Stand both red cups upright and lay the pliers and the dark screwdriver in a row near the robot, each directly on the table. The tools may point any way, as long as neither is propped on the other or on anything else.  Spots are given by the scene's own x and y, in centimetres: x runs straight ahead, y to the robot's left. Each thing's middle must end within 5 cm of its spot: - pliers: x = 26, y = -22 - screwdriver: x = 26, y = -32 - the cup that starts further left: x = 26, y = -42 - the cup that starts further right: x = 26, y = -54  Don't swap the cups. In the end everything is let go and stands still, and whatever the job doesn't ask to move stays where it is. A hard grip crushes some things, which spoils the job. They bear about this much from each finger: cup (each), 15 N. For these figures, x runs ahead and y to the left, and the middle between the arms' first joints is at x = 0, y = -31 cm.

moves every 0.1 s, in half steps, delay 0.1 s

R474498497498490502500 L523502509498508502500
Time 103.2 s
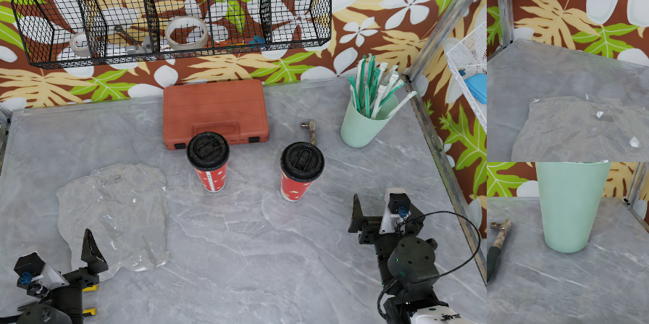C564 R579677319510526596599488493092 L416669293467511594594495534092

R448496493496478503500 L546502520496516503500
R425492490493468505500 L565502529494522503500
R410488490495462505500 L574500538495524505500
R407488490493460507500 L575496542495526505500
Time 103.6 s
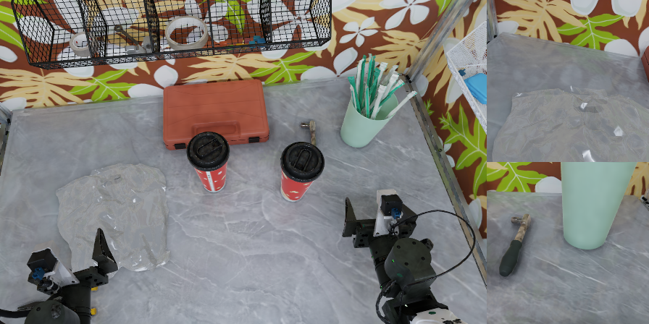C564 R572677318500529596599489503092 L422670295474513596596496526092

R404488492493460507500 L576498540495526507500
R404484492493458507500 L577494540495526507500
R402482491493458507500 L579496541495528507500
R406484492493460507500 L582498539493530507500
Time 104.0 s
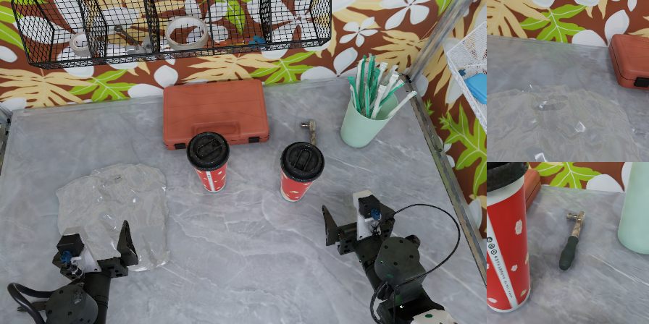C564 R558677316480533592597492524092 L434671301487516598599499514092

R407482490493460507500 L582500539493530507500
R434486494497472506500 L584500537493530507500
R460488497498482504500 L586502537493530507500
R480492499500492502500 L586502537493530507500
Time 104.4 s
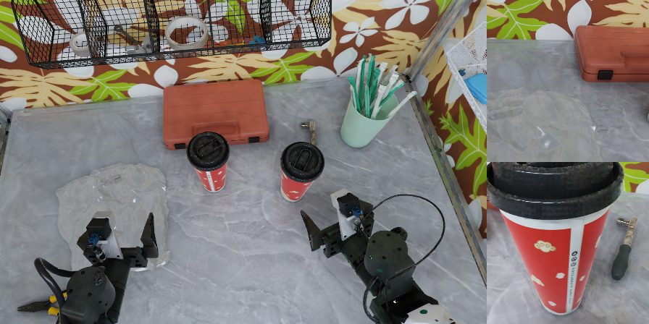C564 R547676315464535587592496540092 L446671307500519598600502499092

R488492502 L586502537493532505500
R489488505 L586502535493532505500
R489488505 L584502533493532505500
R489488505 L564500522495524505500
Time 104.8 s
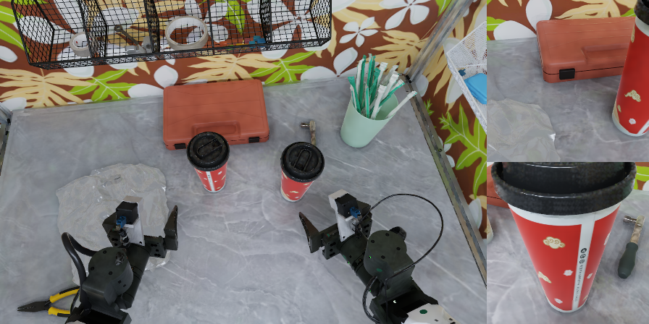C564 R546676315462535586591496542092 L458672312514523596599503485092

R494492503 L558500522497522506500
R498498502 L554502519497520506500
L556500521497520506500
L546496516498518504500
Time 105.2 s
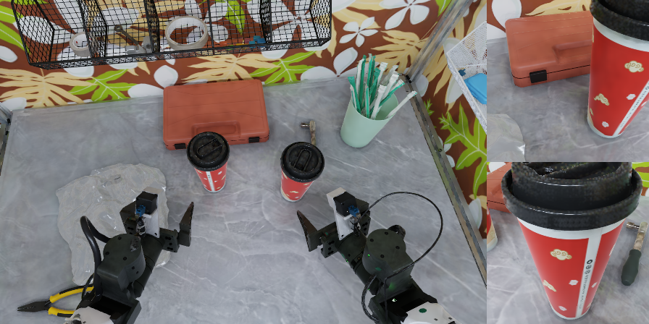C564 R545675315461534586590496543092 L466673316522526594597505476092

L538494515500516502500
L534496515500514502500
L534498515500512502500
L535496513500512502500
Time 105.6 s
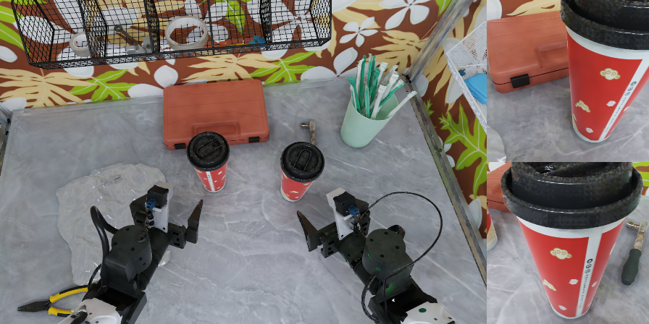C564 R545675315461534585590497543092 L471673318528528592595505470092

L533494512500512502500
L531494512502512502500
L531494512502512502500
L527496510502510502500
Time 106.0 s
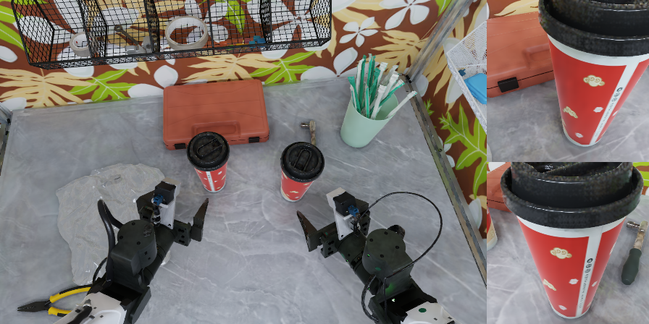C564 R545675315461534585590497543092 L473673319530529591594506467092

L523494507502508500500
L517492506502506500500
L515490506
L515490506
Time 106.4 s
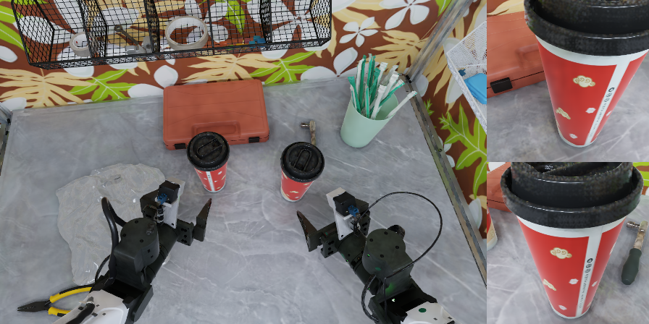C564 R545675315461534585590497543092 L475674319532530590593506465092

L515490506
L511492506
L506496503
hold
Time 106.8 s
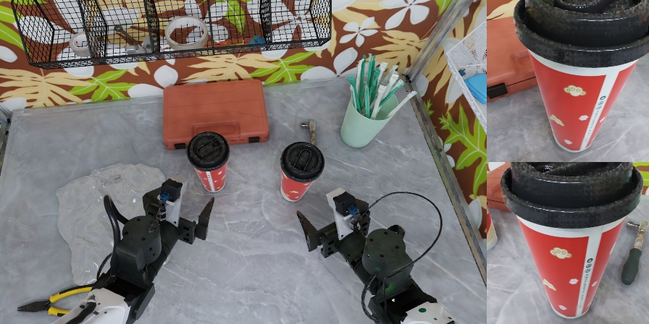C564 R545675315461535585590497543092 L476673320533529590593506463092

hold
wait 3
R489498525 L514502520
R478496548502500502500 L527504540498498502500
R467494568 L539506559
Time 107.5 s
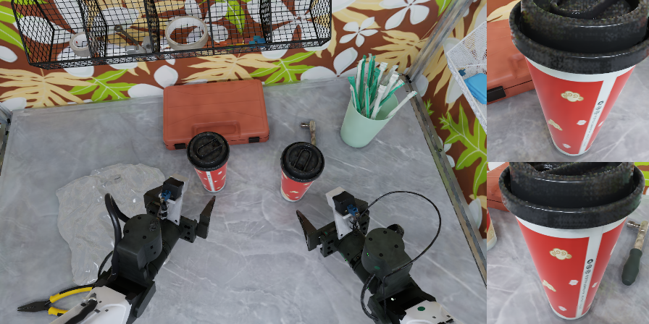C564 R544676317461535585590497543092 L478672321534529589593506463092

R460488576 L538508565496498501500
R463486568504500502500 L526508562
R466488558 L517510555496496501500
R476492543 L509510539
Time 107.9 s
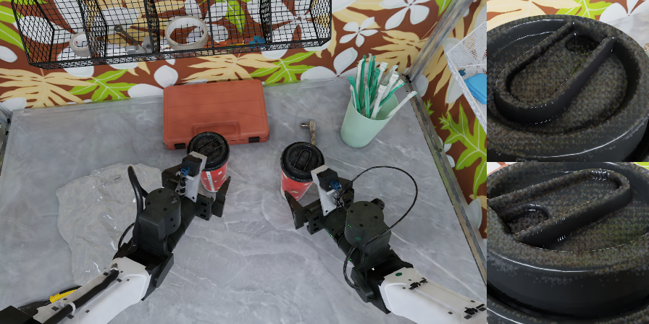C564 R538676328461535585590497543092 L485671333536528589592506461092

R482498530 L504512529498496500500
R488500519 L500512518
R490500513 L498510514
R494498511 L497506510
